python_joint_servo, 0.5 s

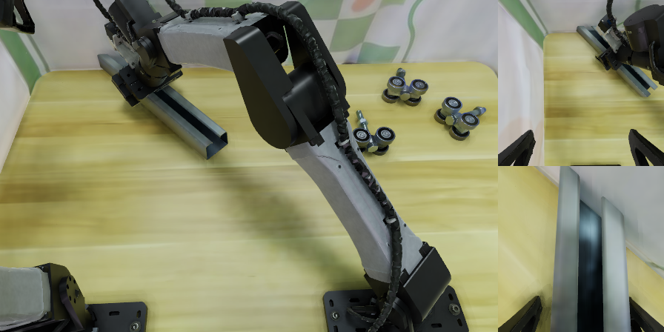R joints 41 145 119 -29 -1 -2, 468 181 22, 42 40 -81, 68 -73 0, 80. L joints 13 77 98 -83 6 12, 280 275 303, 47 0 -88, -2 -100 -1, 93. Camera -87 -3 554, 54 -4 -84, -5 -100 2
right.servo_j([0.716, 2.524, 2.074, -0.501, -0.024, -0.031])
right.gripper.move(0.080)
left.servo_j([0.227, 1.348, 1.702, -1.443, 0.109, 0.217])
left.gripper.move(0.093)

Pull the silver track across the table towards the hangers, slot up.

right.servo_j([0.713, 2.524, 2.078, -0.483, -0.020, -0.026])
right.gripper.move(0.079)
